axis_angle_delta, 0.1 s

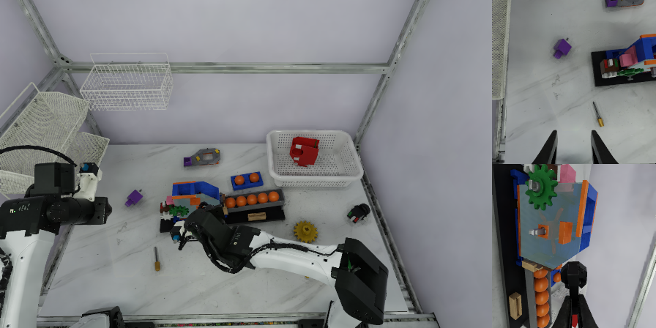R 292 49 202, 85 24 -47, 44 18 88, 7. L 251 326 269, 52 0 -85, 0 -100 1, 31. Camera -120 -41 891, 65 -2 -76, -2 -100 1

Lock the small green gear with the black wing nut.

right position: -0.5 3.3 3.3; rotation: 0.31 -0.93 -0.21 18.4; gripper: 0.0
left position: 0.0 0.0 0.0; rotation: 0.74 -0.52 0.42 0.1; gripper: 3.1
